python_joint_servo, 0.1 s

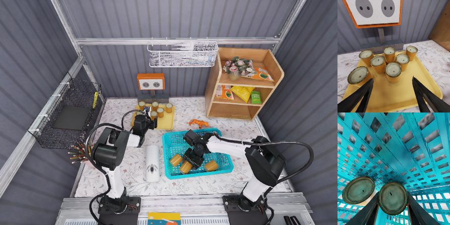R joints 44 99 58 -41 -18 83, 187 -43 32, -13 31 -94, -61 -77 -17, 52. L joints -15 110 46 44 1 -1, 483 176 98, 91 -25 -34, -26 -96 1, 77. Camera -123 60 873, 63 0 -77, -2 -100 -1
right.servo_j([0.773, 1.733, 1.006, -0.719, -0.307, 1.449])
right.gripper.move(0.052)
left.servo_j([-0.258, 1.918, 0.802, 0.761, 0.019, -0.010])
left.gripper.move(0.077)

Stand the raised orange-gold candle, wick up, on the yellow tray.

right.servo_j([0.773, 1.699, 1.036, -0.772, -0.309, 1.450])
right.gripper.move(0.011)
left.servo_j([-0.271, 1.890, 0.936, 0.552, 0.078, 0.045])
left.gripper.move(0.079)
